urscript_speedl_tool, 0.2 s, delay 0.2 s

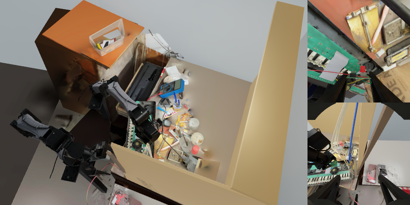R -187 949 271, 83 53 -14, -17 -1 -99, 92. L -36 1155 449, 11 99 -12, 68 -16 -72, 50. Camera 1355, 0 86 52, 100 0 0

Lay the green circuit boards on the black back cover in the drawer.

speedl(in_tool([0.000, 0.000, 0.000, 0.00, 0.00, 0.00]), a=5) # right
rq_move(0) # right
speedl(in_tool([0.000, 0.001, -0.002, 0.00, 0.00, 0.00]), a=5) # left
rq_move(132) # left
